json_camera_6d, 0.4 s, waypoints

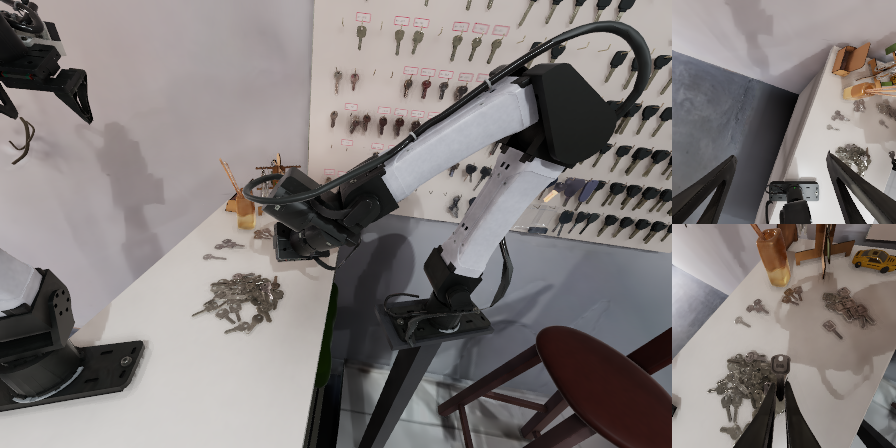R -105 51 510, -55 24 80, 83 2 56, 7. L -461 -179 400, -20 52 83, 97 -3 25, 92. Camera 415, 11 -85 -52
{"right": {"position": [-0.105, 0.051, 0.510], "rotation": [-0.121, -0.970, 0.212, 0.825, 0.021, 0.564], "gripper": 0.007}, "left": {"position": [-0.461, -0.179, 0.400], "rotation": [-0.148, -0.856, 0.496, 0.969, -0.026, 0.245], "gripper": 0.092}}

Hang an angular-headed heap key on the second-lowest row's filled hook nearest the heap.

{"right": {"position": [-0.054, -0.089, 0.530], "rotation": [0.057, -0.992, 0.112, 0.945, 0.090, 0.314], "gripper": 0.003}, "left": {"position": [-0.461, -0.180, 0.400], "rotation": [-0.148, -0.856, 0.495, 0.969, -0.026, 0.245], "gripper": 0.092}}
